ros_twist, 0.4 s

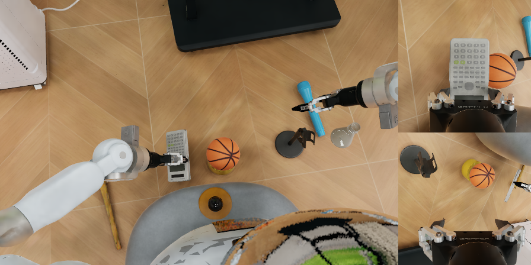R 429 -289 357, 26 59 -77, -37 79 48, 101. L 352 96 177, 11 -52 -85, -13 -85 50, 77. Camera 75 57 1244, 33 -4 -94, -12 -99 0

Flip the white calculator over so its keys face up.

right_twist: {linear: {x: 0.063, y: -0.198, z: -0.114}, angular: {x: -0.97, y: -0.01, z: -0.36}}
right_gripper: {position: 0.102}
left_twist: {linear: {x: 0.012, y: 0.073, z: -0.197}, angular: {x: 0.93, y: 0.27, z: 0.24}}
left_gripper: {position: 0.036}
